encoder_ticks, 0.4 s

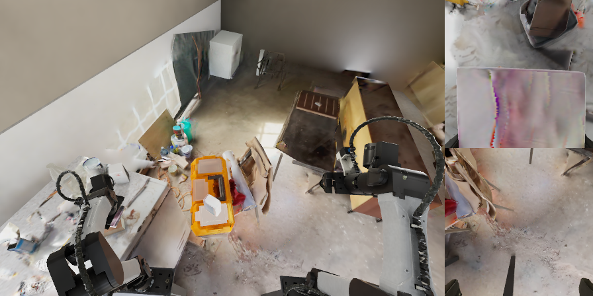R joints -13 77 98 -83 -6 -12, 278 -356 318, 48 -1 -88, 1 -100 1, 93. L joints 32 77 49 -43 -19 -50, 206 507 104, 8 44 -89, 99 -9 5, 86. Camera -59 24 865, 66 3 -75, 5 -100 1
1905,2926,3165,1104,1985,1914,93,2415,2922,2600,1563,1829,1485,86

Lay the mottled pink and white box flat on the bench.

1905,2926,3165,1104,1985,1914,93,2265,3126,2706,1670,1888,1673,44
